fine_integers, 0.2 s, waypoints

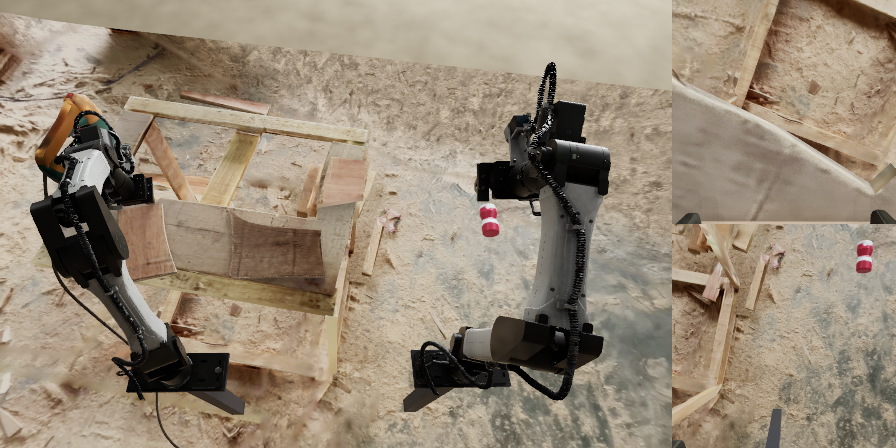R 276 -356 995, 48 -1 -88, -1 -100 1, 94. L 399 465 758, 20 6 -98, 19 -98 -2, 76. Camera -177 -20 1640, 50 -2 -87, -2 -100 1
27573,-35584,99544,30318,-134,7799,9400,39927,46487,75758,-30673,-2951,-3180,7558

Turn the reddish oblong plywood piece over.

27571,-35581,99548,30320,-133,7801,9400,37369,45828,75382,-30881,-3235,-2145,7494
